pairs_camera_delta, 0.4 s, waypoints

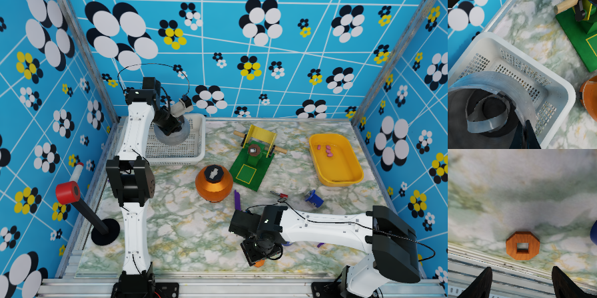R 110 332 789, -2 63 78, 92 -28 25, 65. L -172 -78 943, 38 27 89, 60 66 -45, 5. Camera 876, 2 -62 -78

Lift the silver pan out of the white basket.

R: rotation rx=+0.1 ry=+0.0 rz=+0.1 grip=-1 | L: position x=-16 y=+46 z=-101 rotation rx=+4.4 ry=+3.1 rz=+5.1 grip=-5
